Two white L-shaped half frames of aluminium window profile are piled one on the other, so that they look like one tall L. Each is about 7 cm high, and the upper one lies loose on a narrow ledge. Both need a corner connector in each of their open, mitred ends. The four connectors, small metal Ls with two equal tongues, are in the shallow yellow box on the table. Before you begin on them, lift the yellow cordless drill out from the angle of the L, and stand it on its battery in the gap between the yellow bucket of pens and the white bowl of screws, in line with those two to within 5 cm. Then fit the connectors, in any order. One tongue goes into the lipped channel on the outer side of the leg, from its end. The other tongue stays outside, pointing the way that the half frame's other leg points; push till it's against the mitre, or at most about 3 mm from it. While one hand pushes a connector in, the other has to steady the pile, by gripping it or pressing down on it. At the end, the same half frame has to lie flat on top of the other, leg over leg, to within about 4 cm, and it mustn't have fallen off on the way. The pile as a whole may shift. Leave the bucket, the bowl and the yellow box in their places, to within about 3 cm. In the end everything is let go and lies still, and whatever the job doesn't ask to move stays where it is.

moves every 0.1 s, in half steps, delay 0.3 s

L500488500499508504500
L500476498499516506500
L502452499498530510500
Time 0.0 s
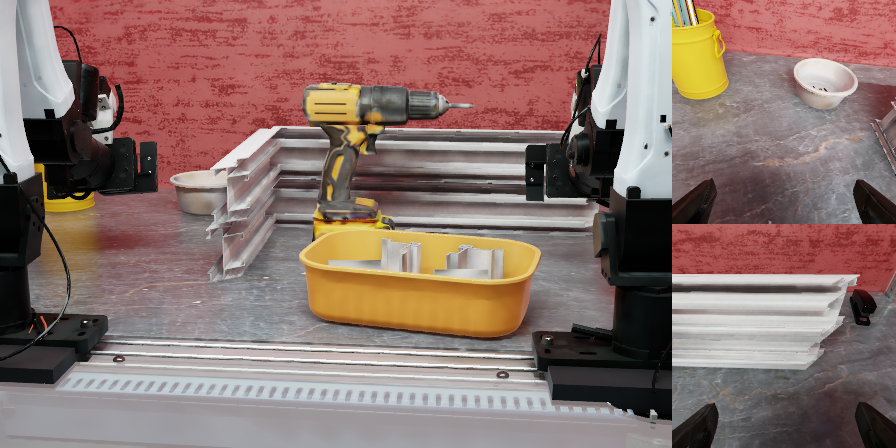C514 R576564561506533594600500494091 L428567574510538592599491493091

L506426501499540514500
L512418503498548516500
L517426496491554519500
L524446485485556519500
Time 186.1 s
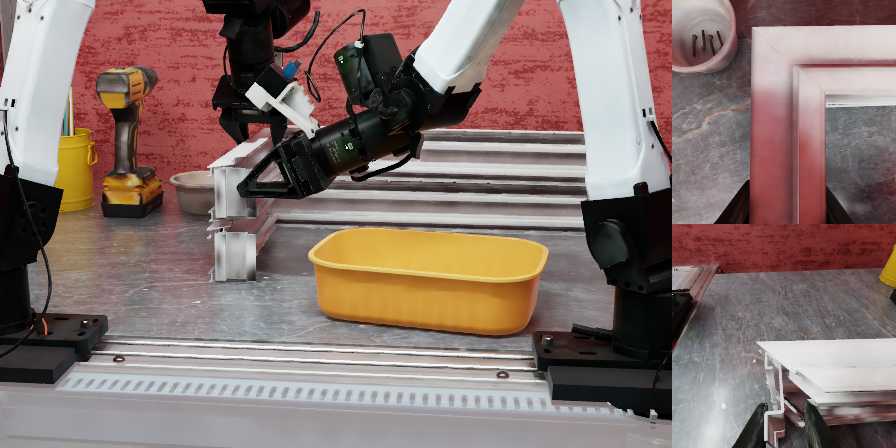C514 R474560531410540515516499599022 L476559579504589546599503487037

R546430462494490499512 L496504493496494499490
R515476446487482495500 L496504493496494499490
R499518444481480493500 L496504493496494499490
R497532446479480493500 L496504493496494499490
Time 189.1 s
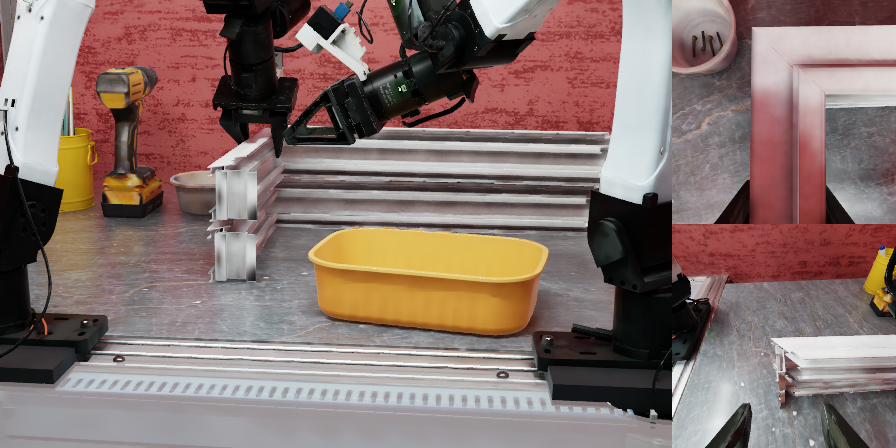C514 R488544528410540515516499599045 L476559579504589546599503487038

L497462520511498497500
L497462520511498497500
L500462518511498497500
L501460515511498497500
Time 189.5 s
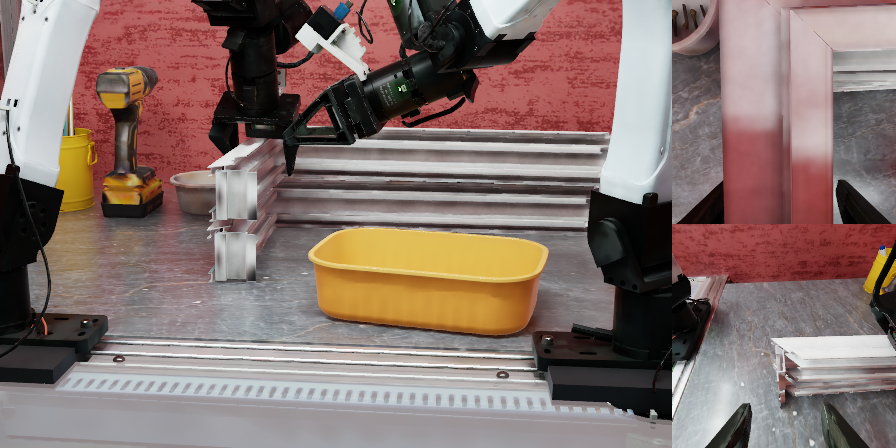C514 R488544528410540515516499599045 L476564576503591541599503486067

L500462510509498498500
L497444505507498498500
L496428499
L494406492
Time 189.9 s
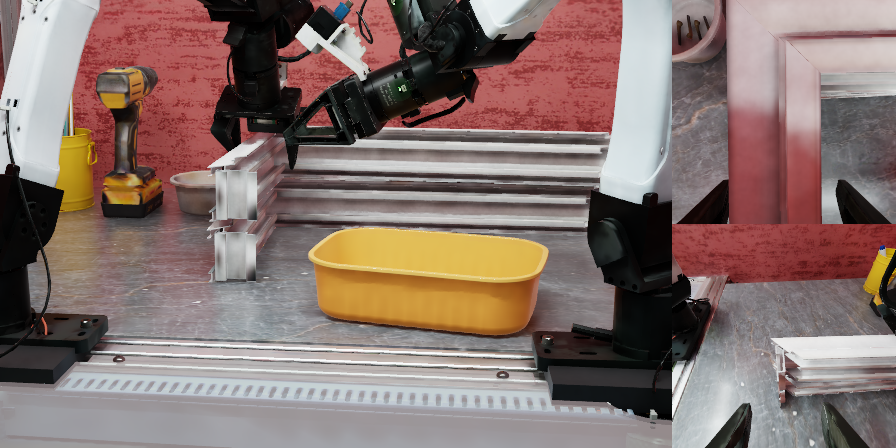C514 R488544528410540515516499599045 L477562578504590543599503486067

L491392486
L489388479
L486392474
L484434473494500507500
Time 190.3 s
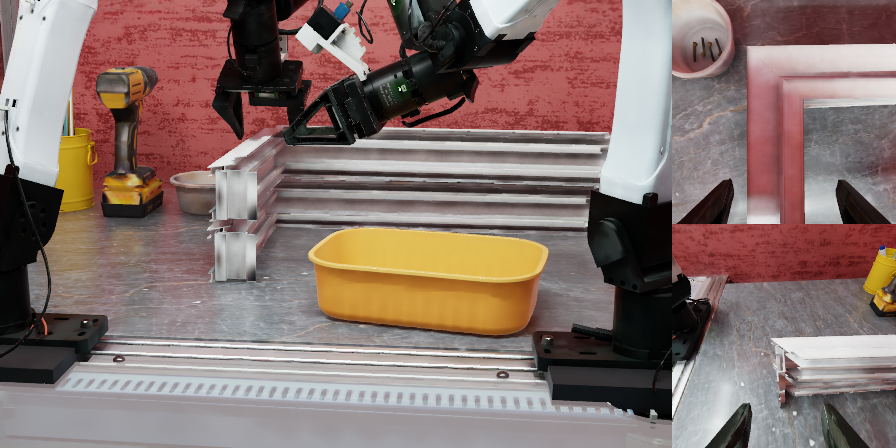C514 R488544528410540515516499599045 L478551579505589546599501486067

L483476475492500508500
L485514478489500510500
L490518483492500508500
L494514490495500505500
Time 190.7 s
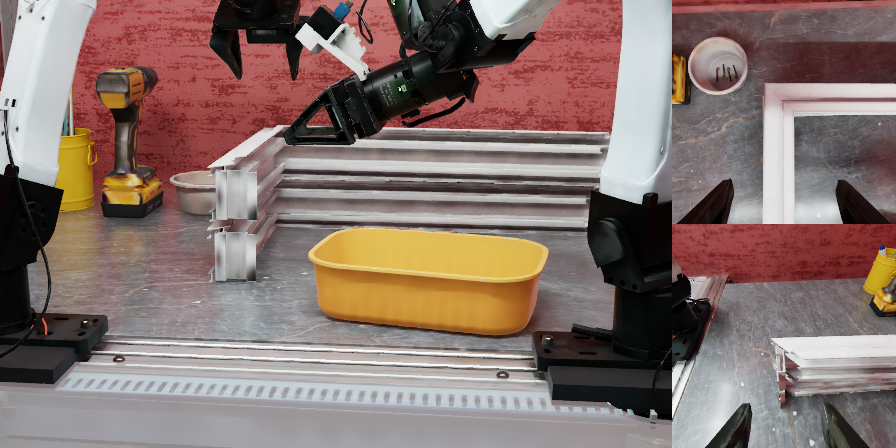C514 R488544528410540515516499599045 L477533579507587549599499487067

L496512493495500505500
L498512493
L499510496
L500508498
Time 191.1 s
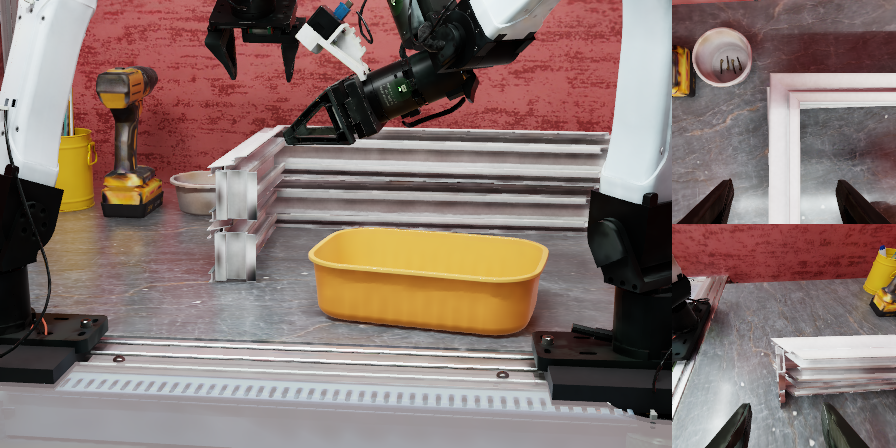C514 R488544528410540515516499599045 L476534577505588547599501487067

L500508500
L500508502
L500506502
L501506502
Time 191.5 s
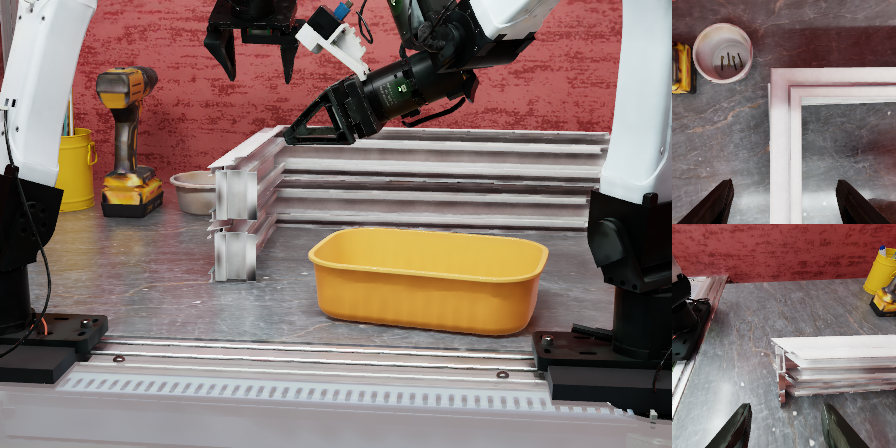C514 R488544528410540515516499599045 L476534576504589546599502487067

L501504502
L501504502
L501504502
hold
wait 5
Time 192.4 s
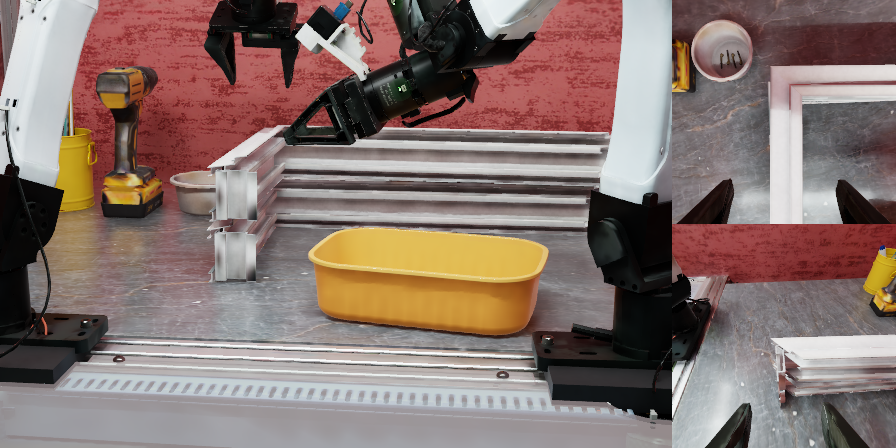C514 R488544528410540515516499599045 L476535577503589545599503487067

hold
hold
hold
hold
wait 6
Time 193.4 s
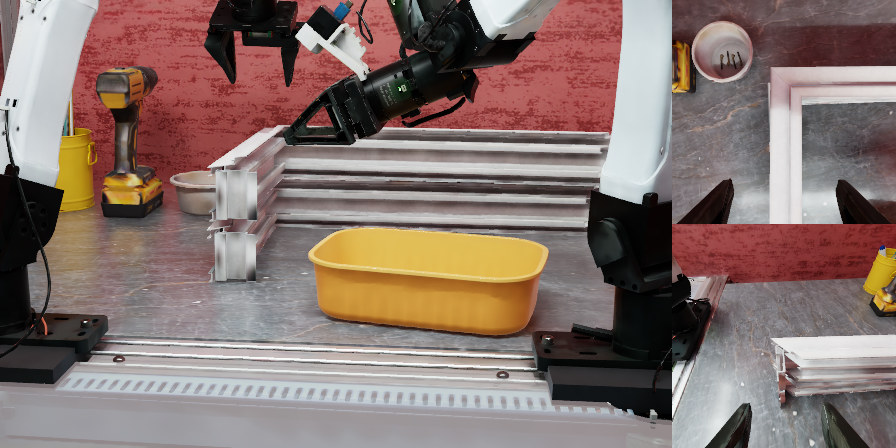C514 R488544528410540515516499599045 L476535577504589545599503487067

hold
hold
hold
hold
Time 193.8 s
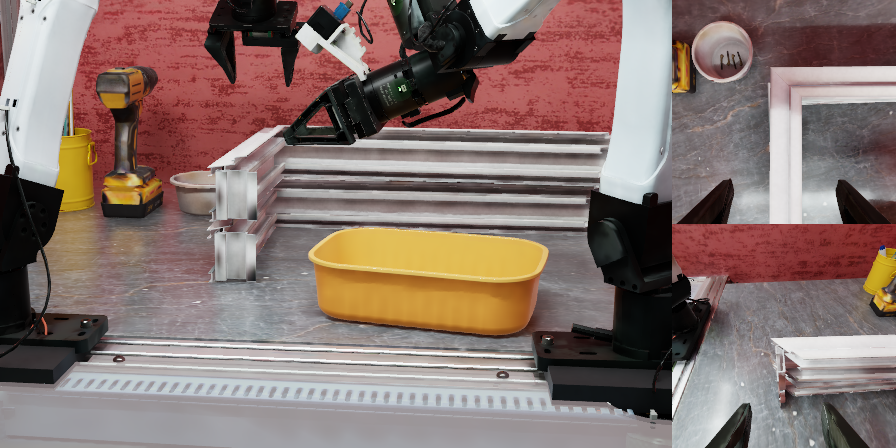C514 R488544528410540515516499599045 L476535577504589545599503487067

done
